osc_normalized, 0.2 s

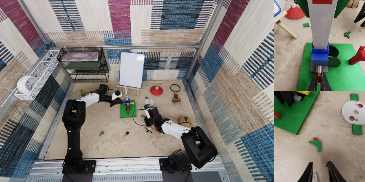R 306 -147 46, 57 28 -77, 44 -90 0, 24. L 448 58 67, 6 -86 -51, -100 -7 1, 7. Camera -107 -65 902, 62 -1 -78, -2 -100 -1

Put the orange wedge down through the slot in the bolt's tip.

[0.000, 0.000, 0.000, 0.000, 0.000, 0.000, 0.49, -0.004, -0.007, -0.014, -0.003, 0.003, -0.002, 1.00]
